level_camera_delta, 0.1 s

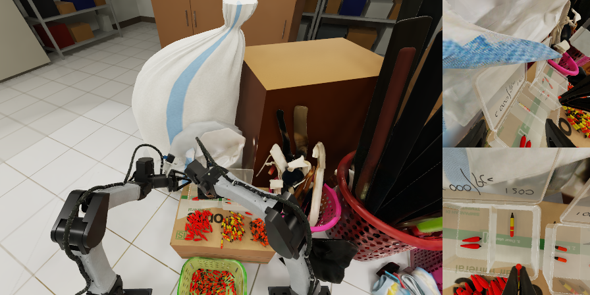R -50 716 441, -1 90 43, 100 -1 4, 4. L -161 706 506, 91 29 31, 41 -46 -78, 60. Camera 800, -1 71 70, 100 2 0

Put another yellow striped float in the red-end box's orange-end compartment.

R498500502503501500496 L500500500500500500501
